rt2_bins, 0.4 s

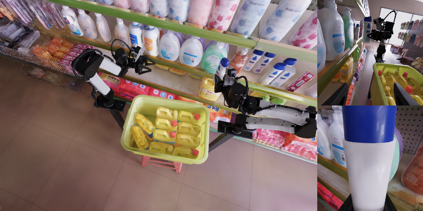R 182 -226 417, 92 37 -9, 37 -93 2, 37. L 192 162 385, -9 -99 9, -98 10 19, 67. Camera -407 -17 1077, 45 10 -89, 22 -98 0

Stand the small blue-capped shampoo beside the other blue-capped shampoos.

0 127 85 136 126 114 93 255 128 128 128 128 128 128 70
